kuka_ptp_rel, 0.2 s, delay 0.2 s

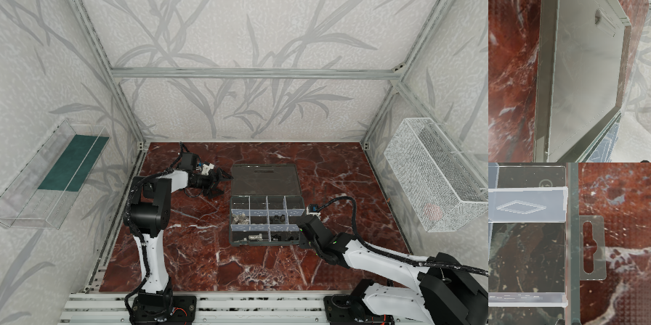R joints 41 70 25 -15 24 34, 241 -184 46, 62 0 -79, 1 -100 1, 3. L joints -6 119 74 -15 53 -41, 435 128 64, 22 -82 -52, 23 -48 85, 84. Camera -117 51 886, 63 0 -77, 0 -100 0

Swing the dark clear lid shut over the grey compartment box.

R: PTP_REL {A1 -0.04, A2 0.08, A3 0.00, A4 0.11, A5 0.00, A6 -0.10}
R: GRIP(0.3)
L: PTP_REL {A1 -0.18, A2 1.11, A3 -0.27, A4 1.08, A5 -0.25, A6 0.13}
L: GRIP(84.9)
